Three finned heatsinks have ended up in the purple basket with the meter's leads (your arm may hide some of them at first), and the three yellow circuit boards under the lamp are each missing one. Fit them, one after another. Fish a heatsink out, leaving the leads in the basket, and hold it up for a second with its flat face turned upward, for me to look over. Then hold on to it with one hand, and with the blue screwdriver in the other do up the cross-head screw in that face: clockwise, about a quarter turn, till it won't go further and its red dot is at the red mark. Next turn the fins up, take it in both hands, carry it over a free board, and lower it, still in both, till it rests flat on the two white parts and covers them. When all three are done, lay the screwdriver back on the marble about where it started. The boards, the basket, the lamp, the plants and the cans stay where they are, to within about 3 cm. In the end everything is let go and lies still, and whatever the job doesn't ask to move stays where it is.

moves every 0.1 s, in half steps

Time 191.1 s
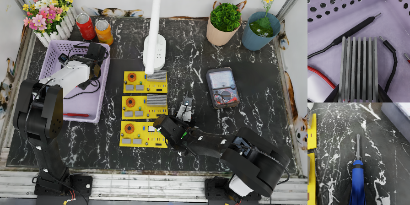C569 R534721323517564574597500477016 L425717360449580532551498586045

R487452505508498508490 L521414503523500484490
R475432508511494510490 L537406491526500473490
R462408505516488506490 L550416476529500464490
R449388502523482503490 L557436462527502459490
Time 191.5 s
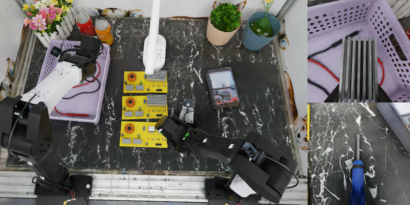C569 R536719319519568571598493481016 L430698360458578547549476584045

R436376501532476503490 L557460455524504455490
R436370501535474502490 L560470459524504455490
R447372500539476499490 L563466464528504452490
R453374501538478497490 L567458470532504451490
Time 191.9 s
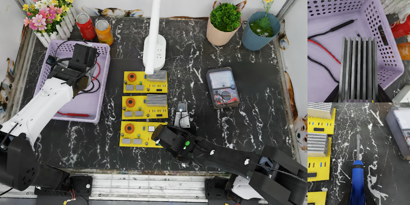C569 R531711313512565575599485498016 L437689351474577558543456579045

R452372499539478499490 L567454472535506450490
R452372497539480501490 L566452474535506450490
R452368495540478503490 L566450474535506450490
R451366493540478503490 L566446476535506450490
